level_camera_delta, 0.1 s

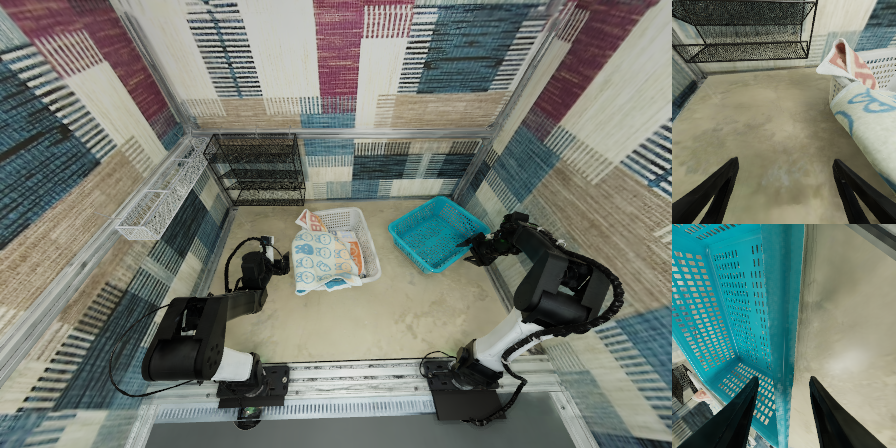R 473 696 423, -30 88 37, 48 48 -74, 54. L -240 703 425, 6 44 89, 100 2 -8, 94. Camera 793, -1 78 63, 100 1 0

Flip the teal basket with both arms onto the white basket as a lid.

R503505506502501497501 L500500500
